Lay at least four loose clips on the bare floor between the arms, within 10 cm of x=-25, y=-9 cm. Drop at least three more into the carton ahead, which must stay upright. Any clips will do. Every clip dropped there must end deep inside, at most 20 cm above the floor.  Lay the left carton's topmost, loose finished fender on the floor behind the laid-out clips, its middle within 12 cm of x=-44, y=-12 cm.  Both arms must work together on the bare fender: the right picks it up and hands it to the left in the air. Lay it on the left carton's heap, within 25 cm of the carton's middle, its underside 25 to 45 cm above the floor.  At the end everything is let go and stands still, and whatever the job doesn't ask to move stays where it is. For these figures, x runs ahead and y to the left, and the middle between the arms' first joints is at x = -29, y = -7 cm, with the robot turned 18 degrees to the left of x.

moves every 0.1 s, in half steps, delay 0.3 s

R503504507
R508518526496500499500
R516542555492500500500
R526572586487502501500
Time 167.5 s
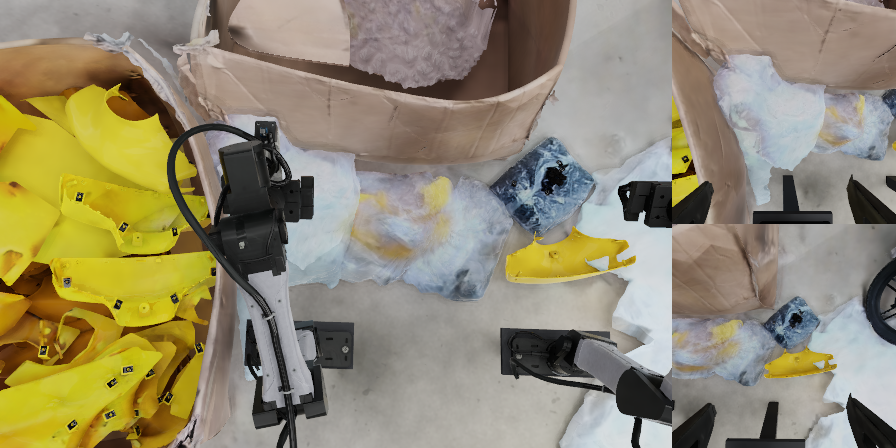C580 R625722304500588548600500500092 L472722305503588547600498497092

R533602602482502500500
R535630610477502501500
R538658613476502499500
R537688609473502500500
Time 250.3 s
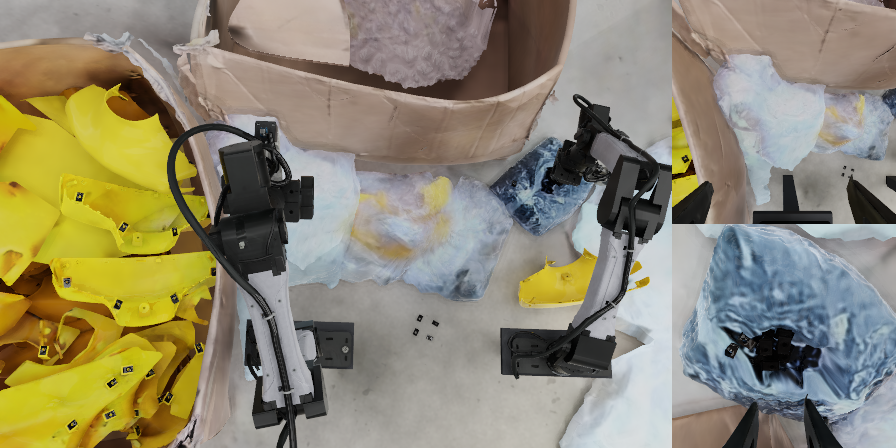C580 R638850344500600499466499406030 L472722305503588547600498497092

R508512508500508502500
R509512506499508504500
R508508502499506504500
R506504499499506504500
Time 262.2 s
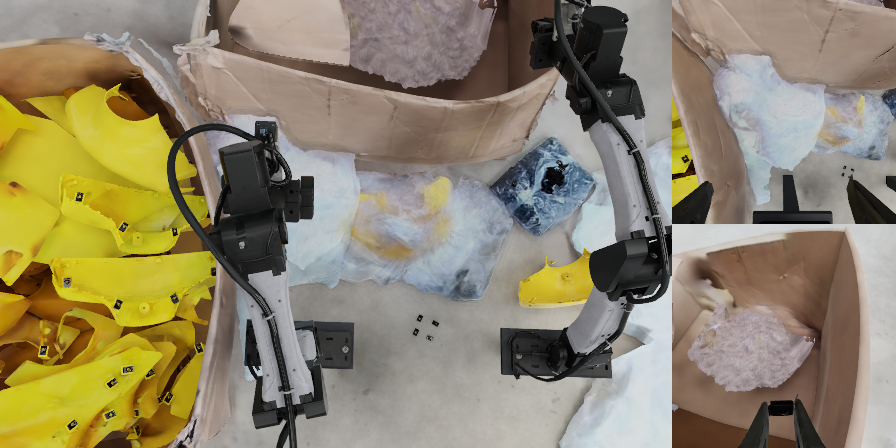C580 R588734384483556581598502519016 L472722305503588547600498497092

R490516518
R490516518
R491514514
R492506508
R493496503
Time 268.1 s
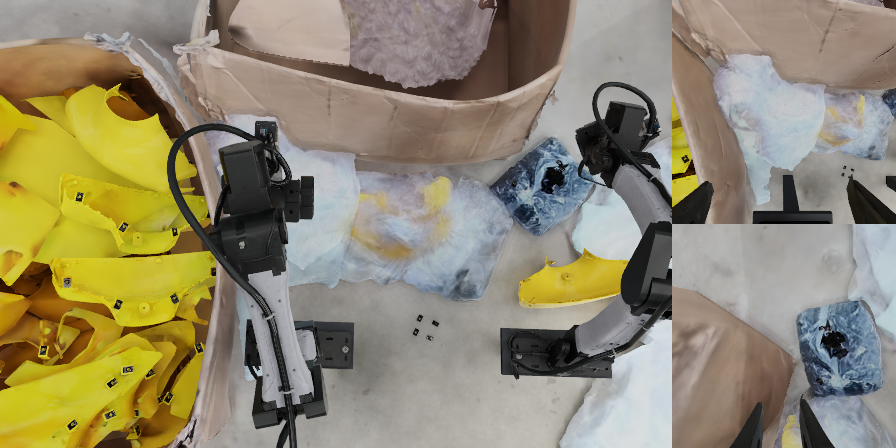C580 R634794349519587545536537414024 L472722305503588547600498497092

R538568504490560518500
R536568506490560518500
R535568508490560518500
R533568507492558519500
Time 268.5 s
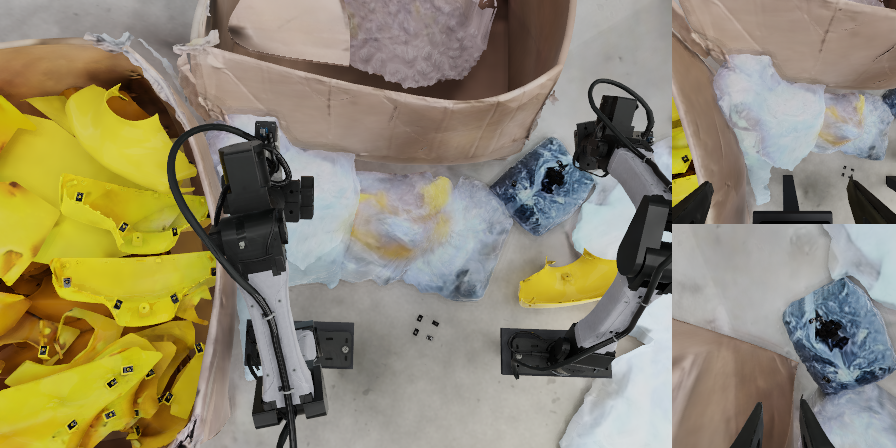C580 R637807350518593533508532406024 L472722305503588547600498497092

R531568509491558521500
R527570506491558523500
R525572508491558523500
R523576507491556523500
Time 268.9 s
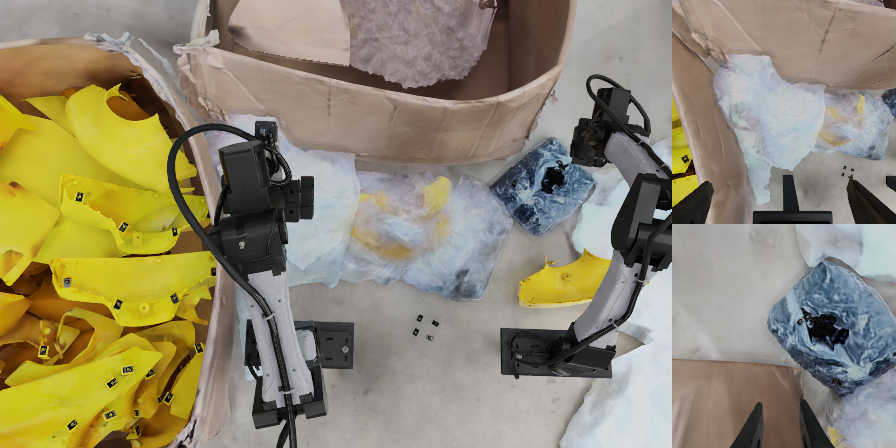C580 R640819353516597521480524405024 L472722305503588547600498497092

R523578507489556522500
R521582505489554520500
R520580504492550519500
R516556500495536513500
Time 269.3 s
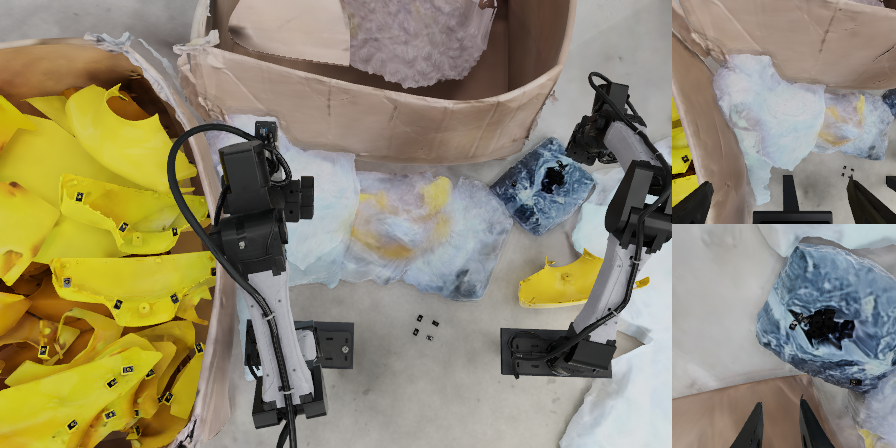C580 R642831355508599511454513412024 L472722305503588547600498497092

R513548497496526509500
R513542497497518505500
R513544497497514503500
R513544489495512503500
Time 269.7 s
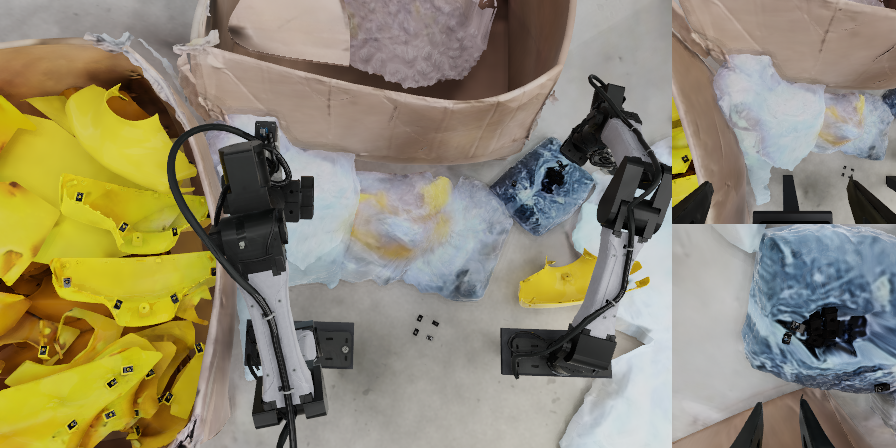C580 R643842356502600506439506421024 L472722305503588547600498497092

R515538487496512501500
R515524487496510501500
R515520489498508500500
R514518491498506500500
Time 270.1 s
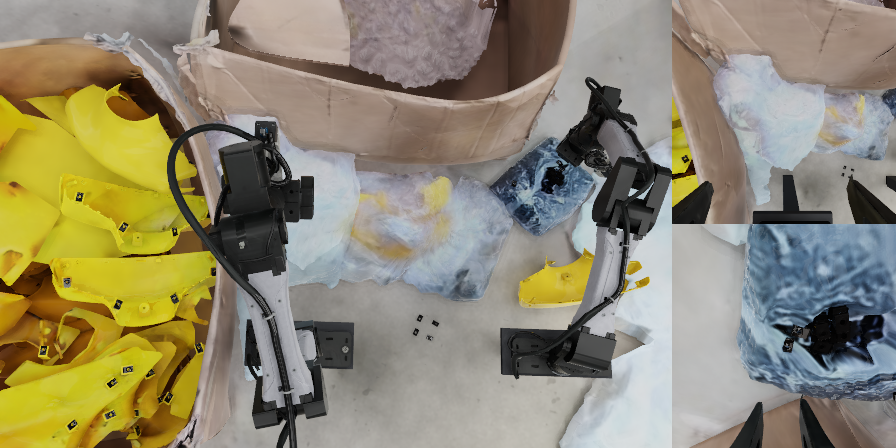C580 R643849357499600506435504424024 L472722305503588547600498497092

R515522489498506500500
R515526489498506500500
R515526489498506500500
R516522491
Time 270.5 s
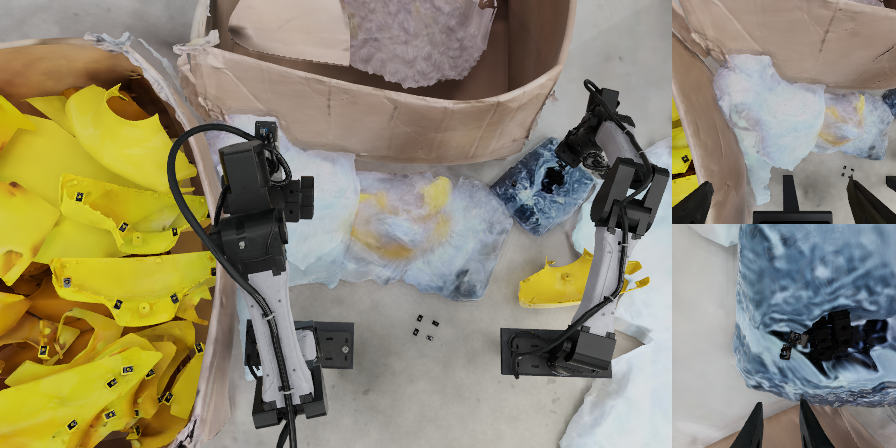C580 R643851357499600505434503425024 L472722305503588547600498497092

R516514493
R515508495
R517504496
R515506495
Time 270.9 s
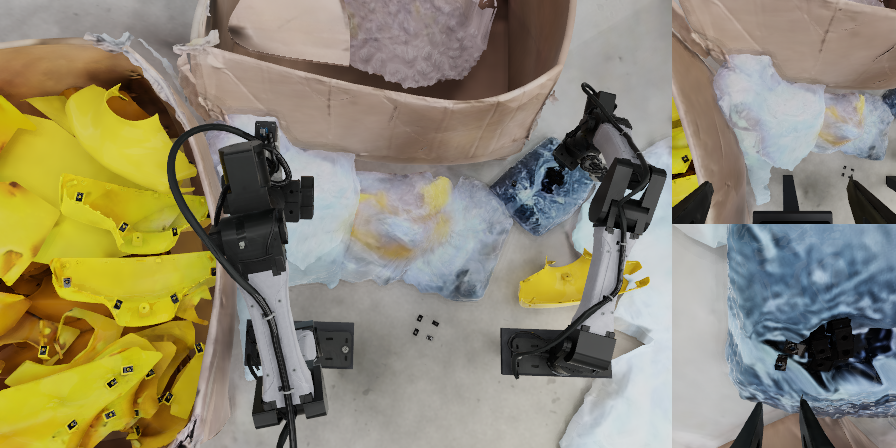C580 R643854356498600504434502425024 L472722305503588547600498497092

R514506493
R510506494
R503504495
R501504496
